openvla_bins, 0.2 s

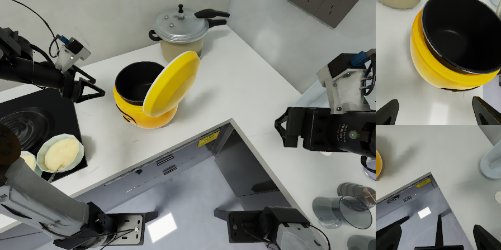R 234 0 315, 0 -11 99, 100 3 0, 92. L -291 -122 485, 64 4 77, 63 55 -55, 92. Camera 562, 1 -46 -89

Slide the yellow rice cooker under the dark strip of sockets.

128 128 128 128 128 128 254 126 153 157 155 156 129 255
